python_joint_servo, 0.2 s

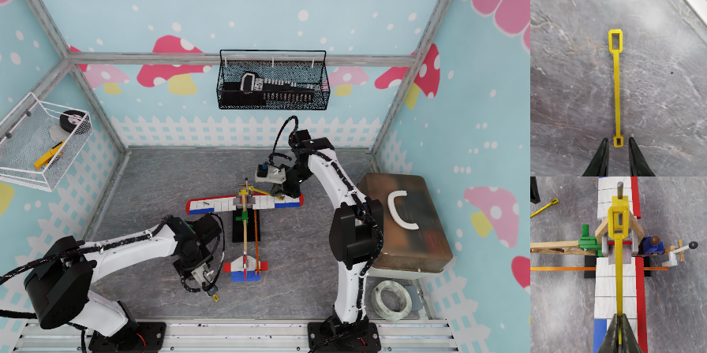R joints 15 115 108 -74 -34 -76, 379 -109 178, -1 57 -82, 100 5 2, 4. L joints -45 89 53 -55 3 95, 167 123 45, -6 -4 -100, -63 77 1, 19. Camera -117 -75 883, 63 -1 -78, 0 -100 1
right.servo_j([0.254, 2.004, 1.887, -1.292, -0.596, -1.322])
right.gripper.move(0.004)
left.servo_j([-0.791, 1.549, 0.929, -0.958, 0.060, 1.666])
left.gripper.move(0.019)

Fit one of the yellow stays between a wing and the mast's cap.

right.servo_j([0.289, 2.042, 1.989, -1.378, -0.506, -1.286])
right.gripper.move(0.000)
